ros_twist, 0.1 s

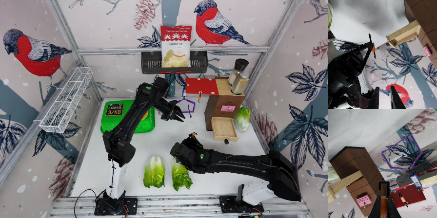R 280 -79 189, 93 -18 -32, 33 78 53, 10. L 317 -22 294, -19 -77 -61, 81 -47 34, 15. Camera -130 67 884, 66 0 -75, -2 -100 -1

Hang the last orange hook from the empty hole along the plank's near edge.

right_twist: {linear: {x: 0.028, y: 0.038, z: 0.005}, angular: {x: -0.15, y: -0.02, z: -0.03}}
right_gripper: {position: 0.000}
left_twist: {linear: {x: -0.008, y: -0.018, z: -0.016}, angular: {x: -0.01, y: 0.12, z: 0.01}}
left_gripper: {position: 0.015}
